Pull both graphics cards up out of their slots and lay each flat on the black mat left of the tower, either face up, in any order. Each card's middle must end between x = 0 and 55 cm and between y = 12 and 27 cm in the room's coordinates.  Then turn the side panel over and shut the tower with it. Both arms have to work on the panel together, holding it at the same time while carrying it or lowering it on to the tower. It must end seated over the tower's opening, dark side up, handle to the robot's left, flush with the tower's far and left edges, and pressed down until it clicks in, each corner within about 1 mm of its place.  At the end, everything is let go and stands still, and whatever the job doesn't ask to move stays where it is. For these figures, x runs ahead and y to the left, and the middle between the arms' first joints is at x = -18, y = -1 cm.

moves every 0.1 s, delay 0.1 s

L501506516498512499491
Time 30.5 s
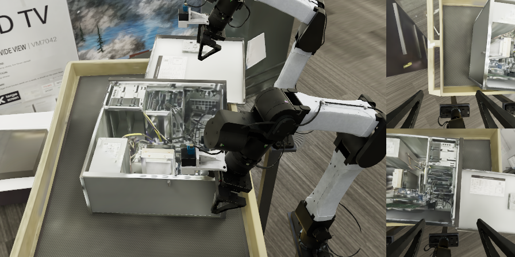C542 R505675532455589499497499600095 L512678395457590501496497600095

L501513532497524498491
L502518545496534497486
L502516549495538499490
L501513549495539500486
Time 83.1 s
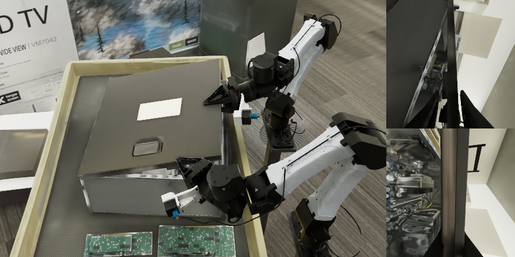C542 R509689482406516470483401499016 L493694432436515575477403499039

R499516499499501498490 L508499474499490502500
R500515500 L509493475499489502500
R501517501500501500490 L506480484499490501487
R502519501500501501490 L503472492499491499487
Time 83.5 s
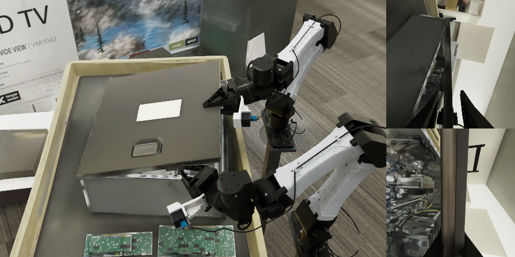C542 R508691482406515470484401500016 L495692423427513568480402497036

R503522501500501502490 L498463497500491498481
R503522501500502502490 L494454497500490498487
R503522502500502502490 L476461511490495497491
R502522503500502502490 L458471526479501496500
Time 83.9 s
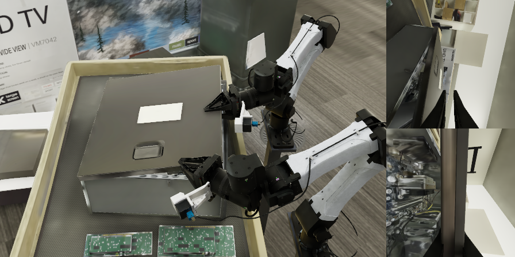C542 R509694481405511469489401500016 L494678421421512561483401498015

R502518502 L450486538469507495500
R500514502 L452503540464508494500
R500511502 L464517541461510495500
R500510502 L473521542460512496500
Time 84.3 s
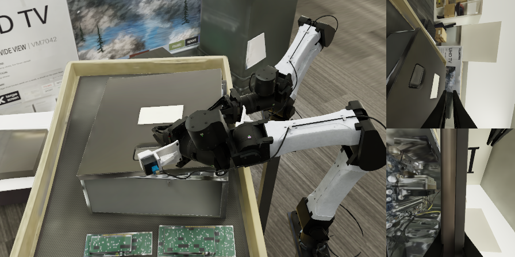C542 R510697481405508469492400500016 L477666433427528562485404524013

R500510502500502498490 L482525542459514497495
R500510502 L488527542459516498495
R500510503500502498490 L496530541460518499500
R500510503500502497490 L500532541461520499500
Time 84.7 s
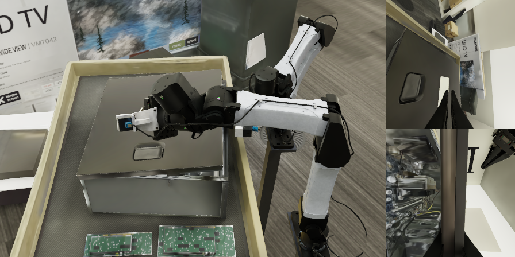C542 R510697481405507469492400500016 L469666447435547560490417555007

R500510503500502497490 L506535539461522499500
R500510503500502497490 L509535538462523499500
R500510503500502497490 L515538535462524500493
R500510503500502497490 L519539533463525500493
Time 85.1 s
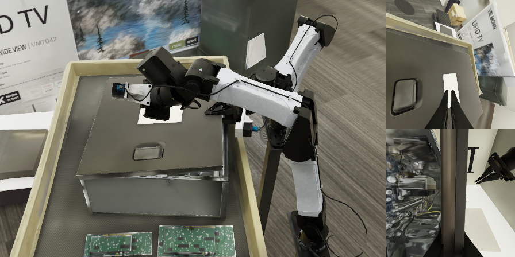C542 R510697481405507469492400500016 L468671463446565554508440579007

R500510503501501497490 L523541530463526500500
R500510503501501497490 L525540528464527500500
R500510503501501497490 L527541525464528501500
R500510503501502497490 L529541522465529501500
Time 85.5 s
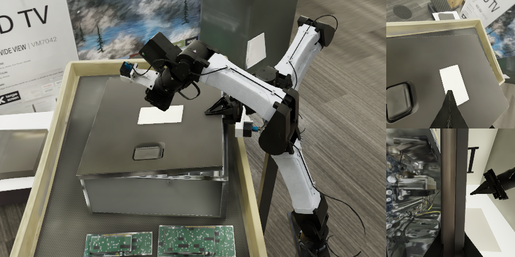C542 R510697481405507470492400500016 L473679477458580543534471589000

R500510503501501497490 L527538515469525500500
R500509503501501497490 L523534510473521500500
R500510503501501497490 L515525502481513500500
R500510503501501497490 L509518498487508499500
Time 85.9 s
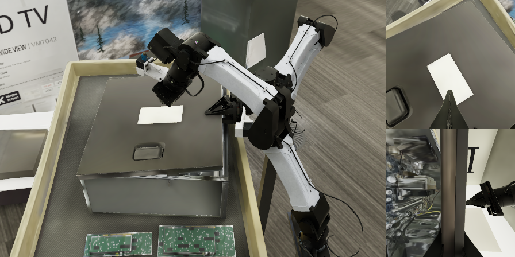C542 R510697481405507470492400500016 L480687484465589531556493583000

R500510503501501497490 L504512497492504499500
R500510503501501497490 L504511499494503499500
R500509502501501497490 L503511501495502499500
R500509503501501497490 L503511501495501499500
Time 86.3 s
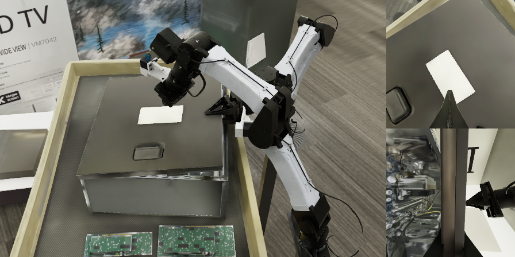C542 R510697481405507469492400500016 L481688483466590528559498580000

R500510503501501497490 L502511500496501498500
R500509503501501497490 L503510501497501498500
R500509502501501497490 L503509502498501498500
R500509503501501497490 L502505501
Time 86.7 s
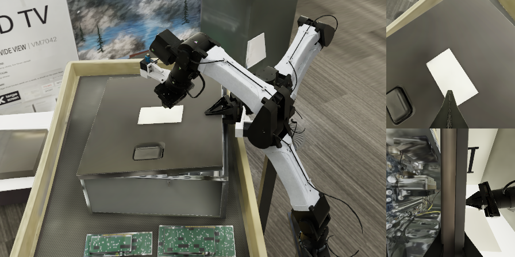C542 R510697481405507469492400500016 L481689483466591525560500580000

R500509503501501497490
R500510502501501497490
R500509503501501497490
R500509503501501497490 L499498500
R500509503501501497490
R500510503501501497490 L499498500
R500509503501501497490
R500509503501501497490
R500509503501501497490
R500509503501501497490
R500509503501501497490 L500498501
R500509503501501497490
R500509503501501497490
R500509503501501497490
R500509502
R500509503501501497490 L485500478501494501500
R500509503501501497490 L470502456502489502500
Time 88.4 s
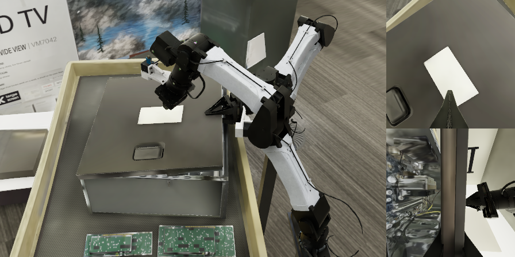C542 R510697481405507469492400500016 L482691483467591524560500580000

R500509503501502497490 L459502436502484504500
R500509503501501497490 L453493428504482507500
R500509503501501497490 L454484432505484510500
R500509503501501497490 L455483438505485511500
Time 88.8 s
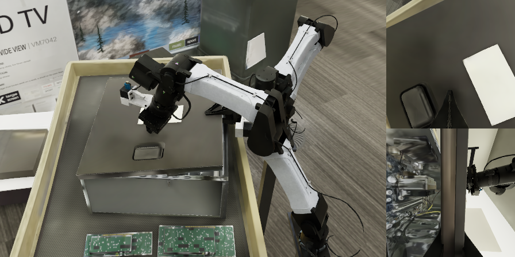C542 R510697481405507469492400500016 L469698463465592517544500590000

R500509503501501497490 L457487439504486509500
R500509503501501497490 L457491437504486508500
R500509503501501497490 L456495438504486507500
R500509503501501497490 L453501440503485506500
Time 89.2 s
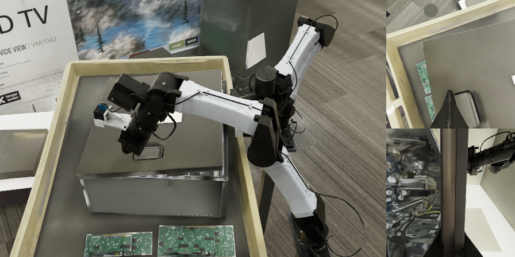C542 R510697481405507469492400500016 L455694440454588512527501596000

R500509503501501497490 L461514454503488503500
R500509503501501497490 L471524466502491502500
R500509503501501497490 L485535485502496500500
R500509503501501497490 L491541498
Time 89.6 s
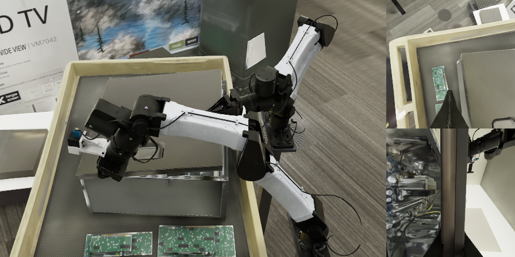C542 R510697481405507469492400500016 L444699423450587506513500599000

R501508503501501497490 L494528509502500503500
R501508503501501497490 L493503514503500507500
R501507503501501497490 L490477520503500511500
R501506503 L492471523503500511500
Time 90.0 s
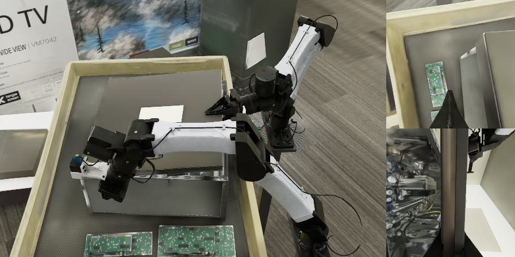C542 R510697481405507469492400500016 L444716423456590506512500599000

R501505503 L497474522502499508500
R501505504 L500478520502498506500
R500504503 L501481518502498505500
R500504503 L501481523502499504500
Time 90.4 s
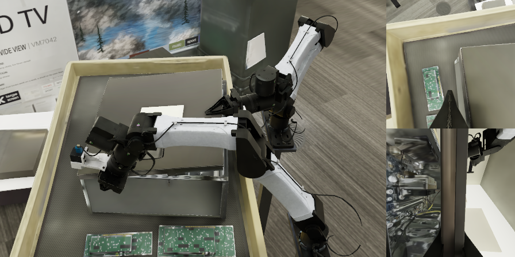C542 R510697481405508469492400500016 L442714428452588505512501599000

R500504502 L501481523503500504500
R500505502 L501481522504501504500
R500505501 L502483522505502503500
R500505501 L502483523505502503500
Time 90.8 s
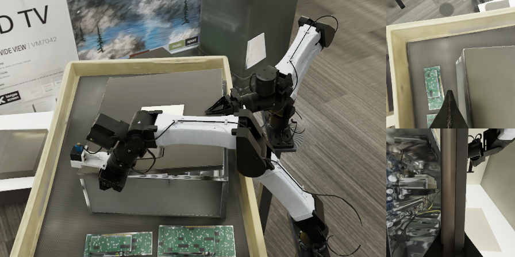C542 R510697482405508470492400500016 L442714428451587502510503599000

R500504501 L502483523505502504500
R500504501 L501483523505502504500
R499504501 L501484523505503504500
R499504501 L501484523506503504500
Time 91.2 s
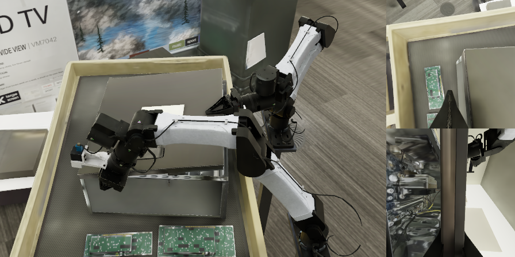C542 R510697482405508470492400500016 L442714428452588501509504600000

R499503500 L501484523506503504500
R499503500 L501484522506503504500
R500502500500500491517 L500480508506504504500
R500501501500499483517 L500477494506504504500
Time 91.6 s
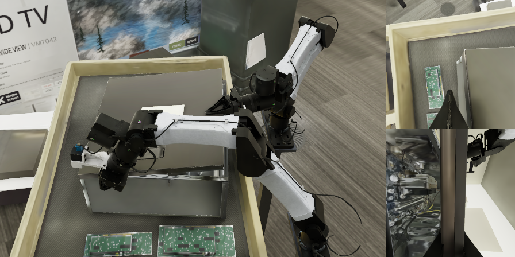C542 R510697482405509470490400501017 L443714427452588501508504600000

R500501500500499484515 L500477492506504504500
R505504500502498490500 L501464490504502505500
R511508498502498495500 L503454489501501505500
R512508498503497498500 L504455486499500504500
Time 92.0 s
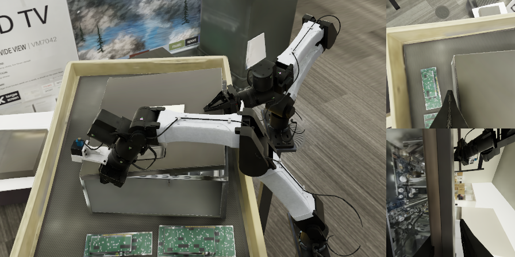C542 R510697483407521471477403503033 L443710430450586508512498599000

R513506498502498500500 L511458490
R513508498502498501500 L518466494497500499500
R511508498503498502500 L518478493497500497500
R512511499503498501500 L523491504496503495500
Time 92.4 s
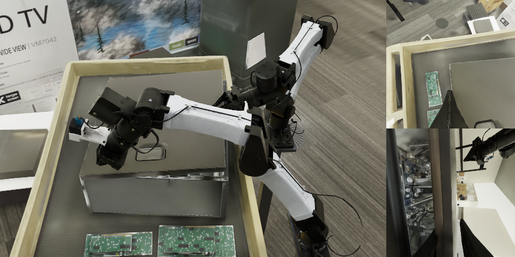C542 R513699483407523470474403504033 L443692432443581511514496599000

R512512499504499501500 L527500513495506493500
R512512499504499501500 L527501514495507493500
R511512499504499501500 L529500517494508494500
R511512500505499501500 L529501516494508495500
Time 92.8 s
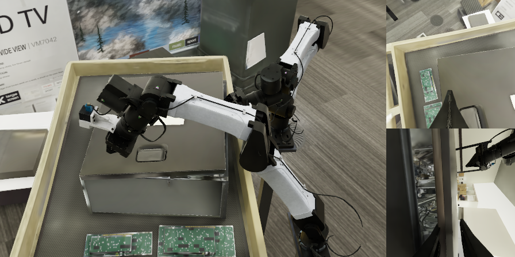C542 R516700482407523470475403504033 L448691440447584514520496598000

R512511500504499501500 L529502516494508495500
R512511500505499501500 L529503519494509495500
R512512501506499501500 L528503519494509496500
R511512501506499501500 L527505517493509495500
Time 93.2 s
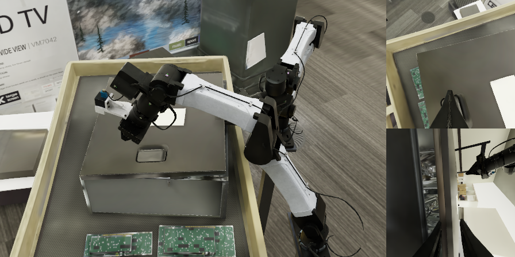C542 R519700482407522469475403506033 L456691451452586518530497595000

R512513502506499501500 L528505517493508495500
R512513502507499500500 L526504518493508496500
R511513502507500500500 L525503517494508496500
R511511503508501501500 L525502517494508496500
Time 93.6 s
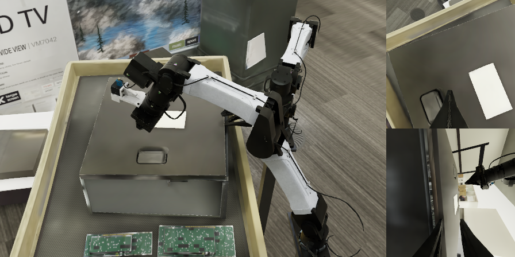C542 R523701481408521468475403507033 L464693464458588522541497591000

R511507504508501501500 L524502517494508496500
R511509505511501500500 L522503517494508497500
R513503506512501500500 L521509519493510496500
R515499507514501499500 L521516519491511494500
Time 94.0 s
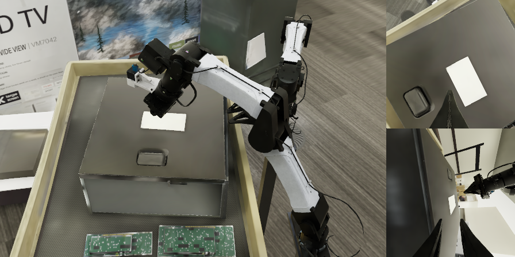C542 R526697480408517466477404514033 L474690477462589526552497585000

R512503507515501499500 L513517510491508494500
R506511510517502500500 L507527505491504493500
R502523510519502500500 L503535500490501492500
R501526508520501500500 L497539496490500492500
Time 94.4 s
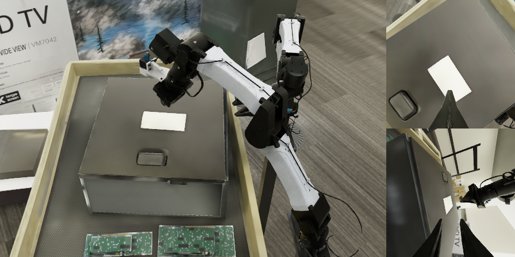C542 R530690480408516465476405518033 L480690486466590528560498580000

R501524506519500500500 L492541494490499492500
R501523505518499500500 L491539492491498493500
R501522504518499501500 L490536490491498494500
R501520503516499501500 L490534489492498495500
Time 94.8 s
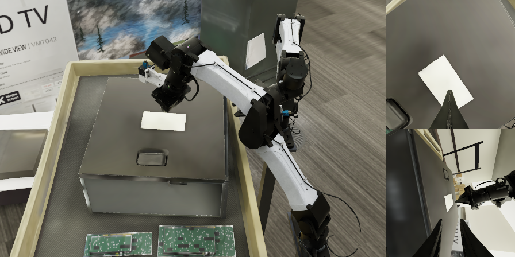C542 R530692482407518468476404515033 L480699489471593525562498579000

R501518502514499500500 L490535490493498496500
R501514502510499500500 L489537491494498497500
R501509501506499500500 L487538492495498498500
R501504501 L486530493496498500500
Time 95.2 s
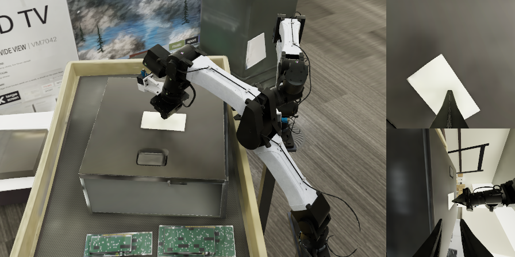C542 R530696482407522469476403503033 L479706489475594522561498579000

L485533493496498500500
L487533492495498498500
R500498500 L489537490494498497500
R500498500 L490541490493498496500
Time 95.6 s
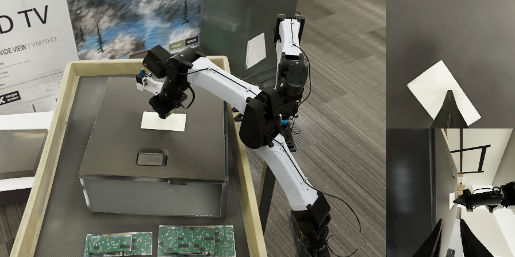C542 R530697482407523470476403500033 L477706491471593525562498579000

L490543489492498495500
L492542487492498495500
L494545486491498494500
L494548486491498493500
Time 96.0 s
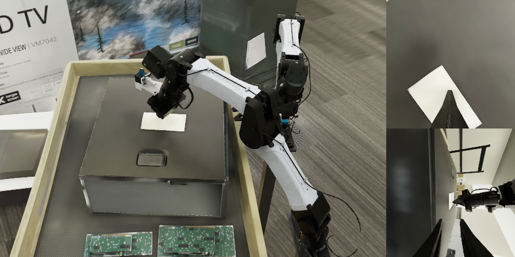C542 R530697482407522469476403500033 L475707492469591526562498579000

L495551485490498492500
L496553485490498492500
L497553484489498491500
L498553483489498491500
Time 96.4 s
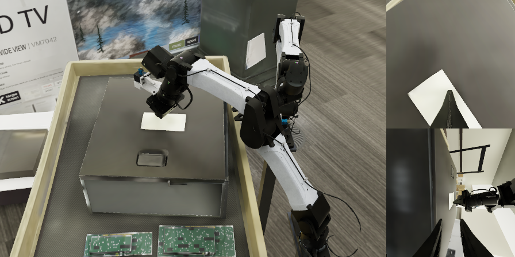C542 R530697482407522469476403500033 L474707493467590528562498579000

L499553481488498490500
L500553481488498490500
L501553481488498489500
L501553481488498489500
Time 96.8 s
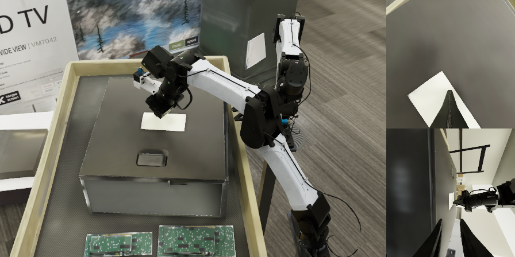C542 R530697482407522469476403500033 L473707494466590529562498579000

L501553480488498489500
L501553480488498489500
L501553480488498489500
L501553480488498489500
L505537477488498490500
L509521474489498491500
L515504470489498491500
L520488466490498492500
L522474464493498496517
L522464465497498501517
L524454463500498505534
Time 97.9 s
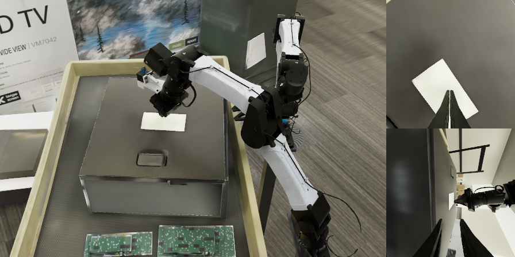C542 R530697482407522469476403501033 L478704490471592525562498579003

L525448463502498507522
L514464471501498506511
L503485480499498503500
L496505486496498500500
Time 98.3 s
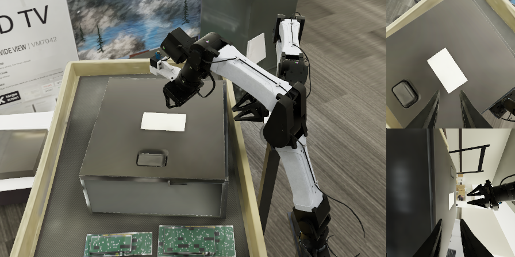C542 R530697482407522469476403501033 L487686483464588530562498579037

L494515488494498498500
L494515488495498498500
L494514488495498498500
L494512489495498498500
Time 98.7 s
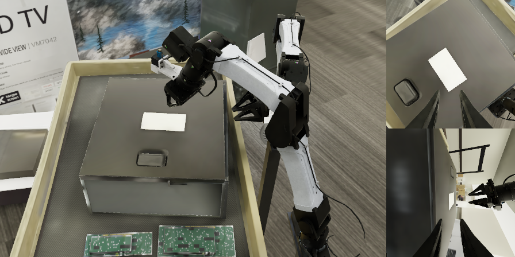C542 R530697482407522469476403501033 L488686482464588530562498579037

L494506492497498500500
L495505493497498500500
L497504495
L499504498
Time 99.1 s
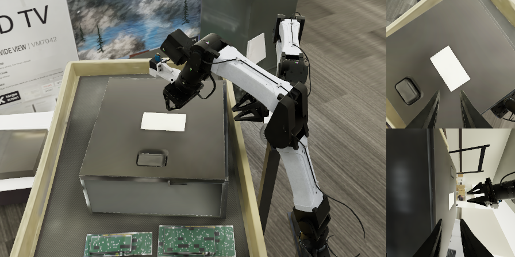C542 R530697482407522469476403501033 L487687481464589528560500580037

L500504499
L500502499
hold
hold
